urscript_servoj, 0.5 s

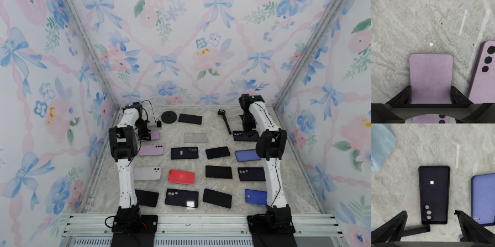R joints 5 149 147 -89 14 97, 492 -301 71, 0 -25 -97, -100 3 -1, 91. L joints 6 142 122 -68 14 86, 487 312 17, 4 -25 -97, -98 -17 0, 68. Camera -117 75 885, 63 0 -78, 0 -100 0
servoj([0.0876, 2.6046, 2.5696, -1.5492, 0.2477, 1.6974]) # right
rq_move(3) # right
servoj([0.1013, 2.4805, 2.1300, -1.1930, 0.2475, 1.4937]) # left
rq_move(66) # left

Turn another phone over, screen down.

servoj([0.0883, 2.5921, 2.5612, -1.5621, 0.2505, 1.6980]) # right
rq_move(1) # right
servoj([0.1019, 2.4810, 2.1300, -1.1932, 0.2498, 1.4937]) # left
rq_move(179) # left
